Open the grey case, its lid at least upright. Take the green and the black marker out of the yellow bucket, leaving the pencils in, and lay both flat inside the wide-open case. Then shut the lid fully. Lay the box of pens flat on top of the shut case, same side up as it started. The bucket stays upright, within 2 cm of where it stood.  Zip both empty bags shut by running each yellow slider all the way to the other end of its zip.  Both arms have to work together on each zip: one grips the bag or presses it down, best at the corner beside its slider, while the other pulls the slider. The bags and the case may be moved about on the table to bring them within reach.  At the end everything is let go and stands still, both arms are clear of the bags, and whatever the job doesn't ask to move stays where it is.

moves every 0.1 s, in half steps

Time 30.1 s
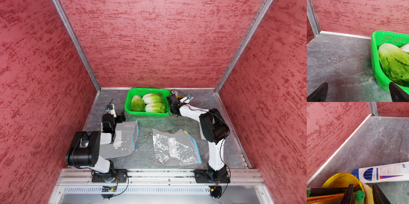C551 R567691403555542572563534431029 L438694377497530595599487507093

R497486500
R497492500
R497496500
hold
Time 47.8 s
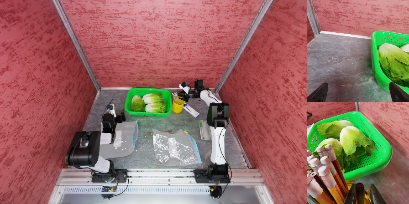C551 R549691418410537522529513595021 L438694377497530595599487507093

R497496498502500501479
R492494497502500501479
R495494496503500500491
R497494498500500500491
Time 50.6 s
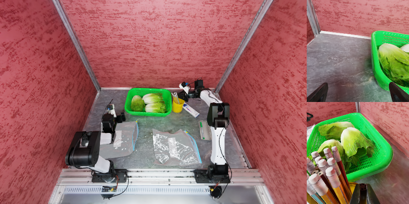C551 R549690417410537522529514595010 L438694377497530595599487507093

R496422489488500503491
R495390493492500507491
R498370496497500513491
R500354497499500517491
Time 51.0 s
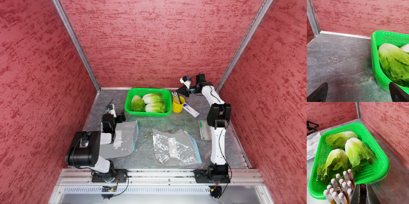C551 R548675418409535522529515595010 L438694377497530595599487507093

R503352500504500524491
R509356505510498526491
R514400501505500522491
R522426502503502518491
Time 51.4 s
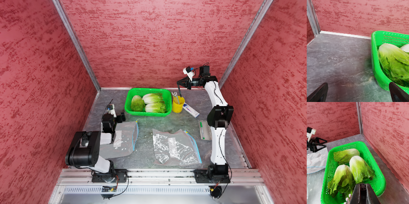C551 R547655418406525523527512596010 L438694377497530595599487507093

R551464487492516501491
R578476473485530483491
R603490464481550467491
R620508465479566455491
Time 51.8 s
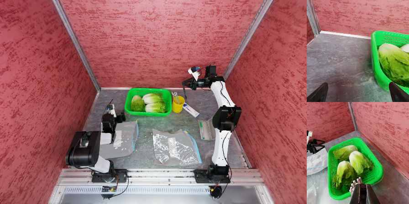C551 R557653413412534533541520589010 L438694377497530595599487507093

R615556468473576448491
R606594482468580447491
R601624486462582445491
R601634483460584445491
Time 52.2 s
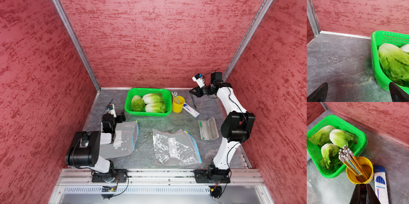C551 R571668404439563549574522564010 L438694377497530595599487507093

R595626473462582445491
R593614467465580444491
R600600462470576445491
R607594455470572445491
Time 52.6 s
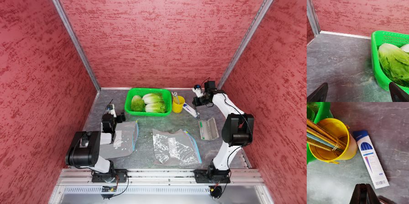C551 R581689395475586544594511531010 L438694377497530595599487507093

R618580445473564450491
R623568435476558453491
R624554430480552458491
R626544432481550462491
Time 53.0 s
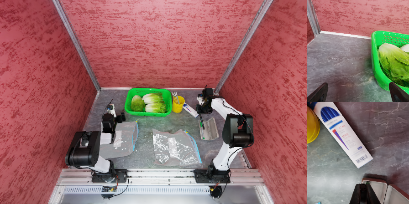C551 R595702384502595532600495507010 L438694377497530595599487507093

R593548454485540470491
R556558471485530478491
R530544488490518484491
R518534499494512488491
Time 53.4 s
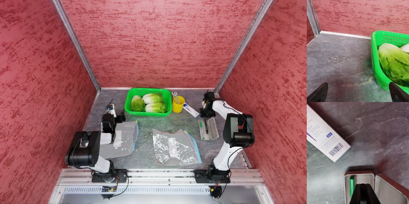C551 R603708379514596525599487495010 L438694377497530595599487507093

R516524500497508490491
R514516501499506492491
R514516501499506492491
R514514501498504493491
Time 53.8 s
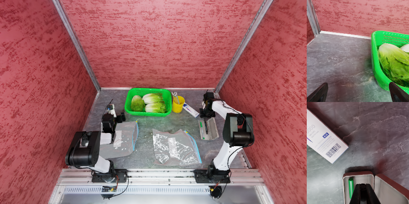C551 R604709379516596524599485493010 L438694377497530595599487507093

R512514502498504493491
R508512499
R506506499
hold
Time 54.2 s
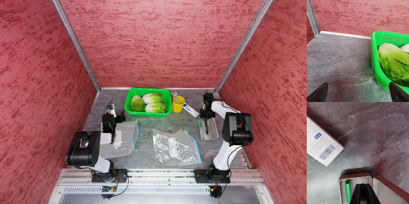C551 R605710379519595523598483491010 L438694377497530595599487507093

hold
hold
hold
R494520501
R493534502499498502491
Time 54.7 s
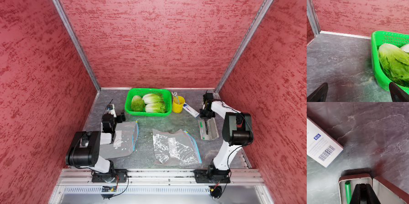C551 R605712379519595523598483491010 L438694377497530595599487507093

R492538501
R495530503
R497518508
R497508500
